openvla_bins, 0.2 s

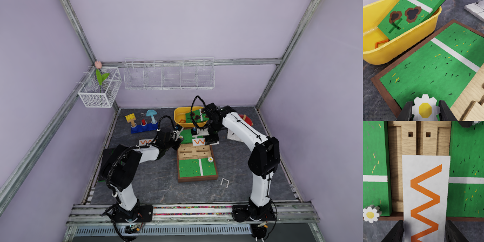R 140 112 859, -26 62 74, -7 -77 63, 45. L -8 108 943, 55 -16 82, 76 51 -41, 30. Camera 877, -1 -64 -77

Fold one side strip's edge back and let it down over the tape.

128 128 128 128 128 128 93 129 136 128 100 136 124 77
